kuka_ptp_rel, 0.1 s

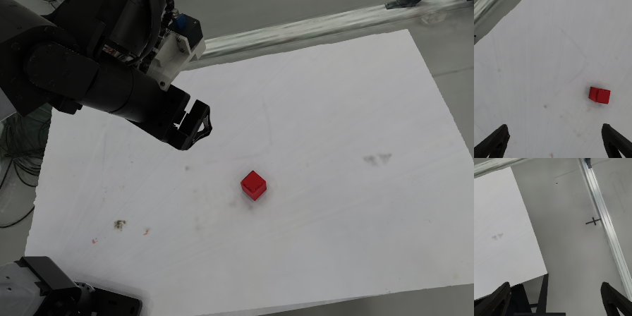R joints -13 76 99 -83 -6 -12, 276 -358 323, 50 -2 -86, 1 -100 2, 93. L joints -24 78 65 -54 0 -2, 287 188 167, 37 -16 -92, -37 -93 1, 93. Camera 57 -4 562, 40 21 -89, 24 -96 -12

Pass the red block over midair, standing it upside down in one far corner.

L: PTP_REL {A1 -4.41, A2 -0.15, A3 -4.36, A4 4.40, A5 -0.96, A6 -1.82}
